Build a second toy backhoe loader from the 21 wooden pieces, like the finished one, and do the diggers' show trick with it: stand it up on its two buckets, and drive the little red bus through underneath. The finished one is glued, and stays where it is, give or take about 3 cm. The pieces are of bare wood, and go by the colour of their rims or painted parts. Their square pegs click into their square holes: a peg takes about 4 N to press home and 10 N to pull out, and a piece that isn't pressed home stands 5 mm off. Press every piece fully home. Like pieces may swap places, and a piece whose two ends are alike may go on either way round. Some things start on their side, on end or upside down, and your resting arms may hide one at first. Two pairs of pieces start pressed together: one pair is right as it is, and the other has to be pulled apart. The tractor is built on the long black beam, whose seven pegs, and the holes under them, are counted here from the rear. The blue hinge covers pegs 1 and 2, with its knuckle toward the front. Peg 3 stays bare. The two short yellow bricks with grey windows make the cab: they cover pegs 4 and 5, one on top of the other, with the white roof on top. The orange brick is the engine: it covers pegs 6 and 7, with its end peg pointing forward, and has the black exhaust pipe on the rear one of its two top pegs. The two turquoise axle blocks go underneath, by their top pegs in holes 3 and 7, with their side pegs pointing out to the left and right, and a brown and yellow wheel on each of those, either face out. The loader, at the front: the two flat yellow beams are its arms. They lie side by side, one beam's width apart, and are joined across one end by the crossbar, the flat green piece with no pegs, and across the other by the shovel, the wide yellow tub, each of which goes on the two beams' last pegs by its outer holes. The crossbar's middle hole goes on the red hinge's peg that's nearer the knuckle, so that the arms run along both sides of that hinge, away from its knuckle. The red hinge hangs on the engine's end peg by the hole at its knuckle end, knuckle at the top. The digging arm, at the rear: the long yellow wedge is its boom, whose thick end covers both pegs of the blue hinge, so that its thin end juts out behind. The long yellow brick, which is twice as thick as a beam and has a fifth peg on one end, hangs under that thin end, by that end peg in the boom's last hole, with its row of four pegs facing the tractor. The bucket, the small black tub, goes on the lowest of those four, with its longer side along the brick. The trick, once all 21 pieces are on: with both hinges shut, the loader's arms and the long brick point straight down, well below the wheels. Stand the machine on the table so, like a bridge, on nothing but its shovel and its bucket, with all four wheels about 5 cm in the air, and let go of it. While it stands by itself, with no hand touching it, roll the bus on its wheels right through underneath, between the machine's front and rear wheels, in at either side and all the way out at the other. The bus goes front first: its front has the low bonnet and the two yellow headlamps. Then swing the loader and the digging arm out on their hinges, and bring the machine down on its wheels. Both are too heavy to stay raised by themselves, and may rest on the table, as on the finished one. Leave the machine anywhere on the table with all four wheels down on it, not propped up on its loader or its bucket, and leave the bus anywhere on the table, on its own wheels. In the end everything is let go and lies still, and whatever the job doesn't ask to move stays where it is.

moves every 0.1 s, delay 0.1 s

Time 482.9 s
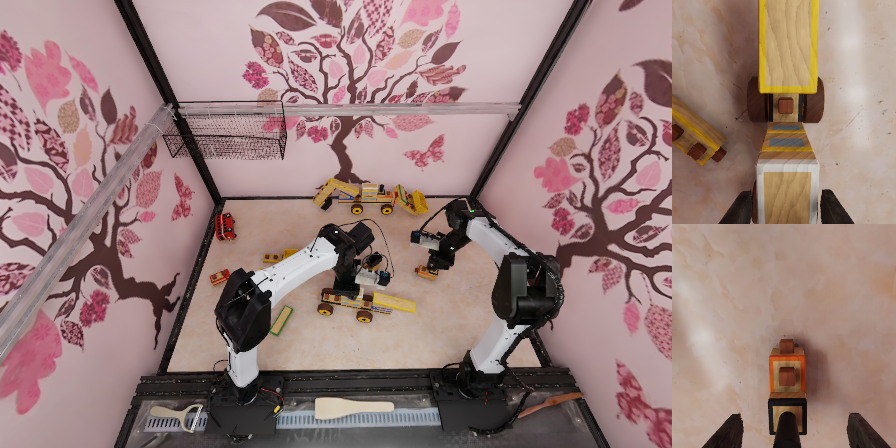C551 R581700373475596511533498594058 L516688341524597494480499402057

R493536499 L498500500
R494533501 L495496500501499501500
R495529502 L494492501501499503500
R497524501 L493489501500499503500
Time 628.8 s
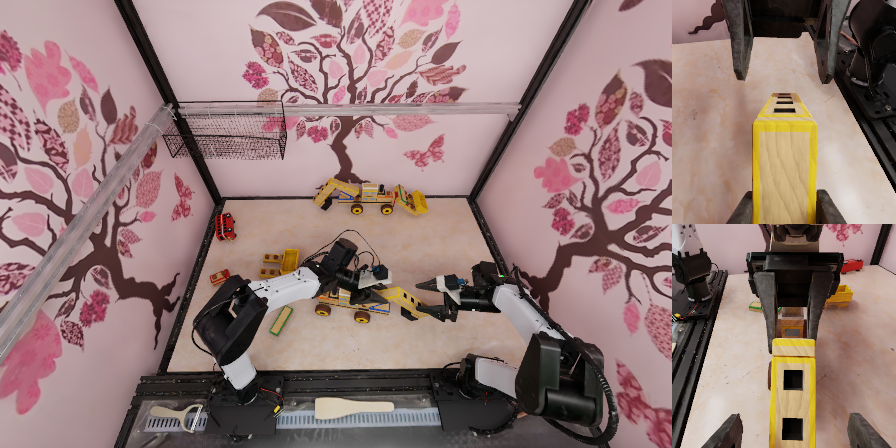C551 R558677330404523518517497598059 L539684335586548483481499402031

L511495501506501511490
L509497501505501511490
L506496501504501508490
L504497502504500507490
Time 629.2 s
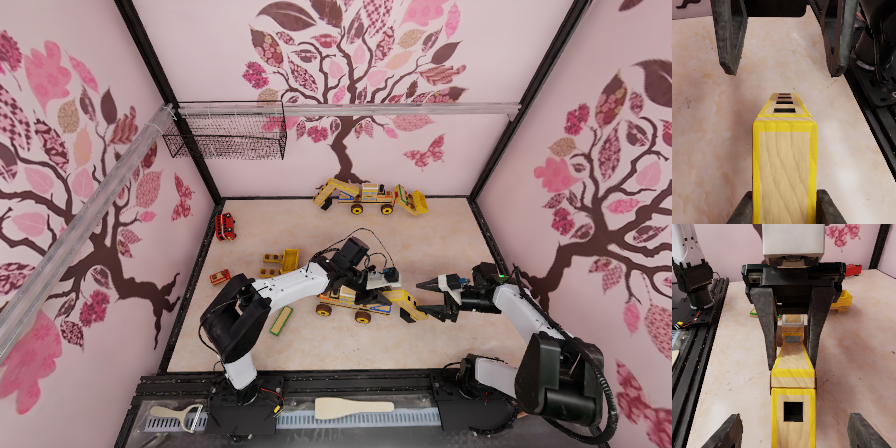C551 R558676330404521518518499598059 L541686334580558483480500402031

L503499501503500507490
L503499501503500507490
L503502501502500507490
L502504500502500508490
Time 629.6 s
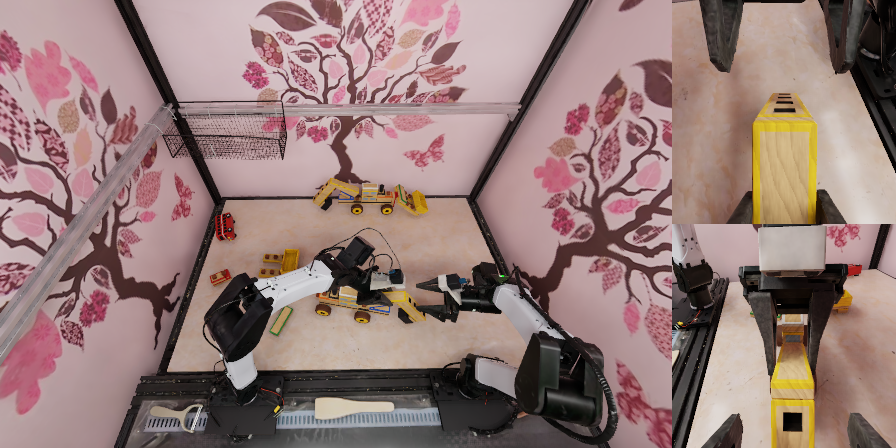C551 R558676330404521518518499598059 L542686334575564484480500402031

L501503500501500506490
L500503500501500505490
L499502500501500503490
hold
